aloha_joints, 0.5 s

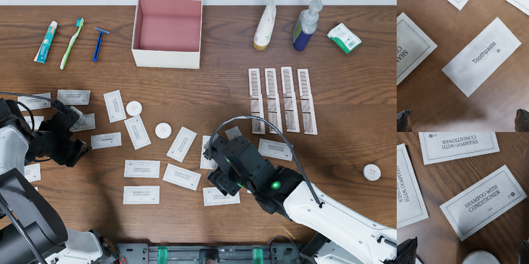R joints 45 74 35 -15 -1 -7, 225 -26 78, 40 42 -82, 77 -64 5, 68. L joints 32 95 56 -46 28 65, 285 339 64, 31 -36 -88, -57 -81 13, 69. Camera 30 35 891, 32 -1 -95, 0 -100 1
[0.553, 1.665, 0.982, -0.807, 0.494, 1.138, 0.74, 0.788, 1.293, 0.602, -0.257, -0.019, -0.115, 0.73]

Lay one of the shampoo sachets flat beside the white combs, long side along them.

[0.462, 1.910, 1.341, -1.018, 0.337, 1.508, 0.73, 0.924, 1.694, 1.118, -0.559, -0.088, -0.251, 0.73]
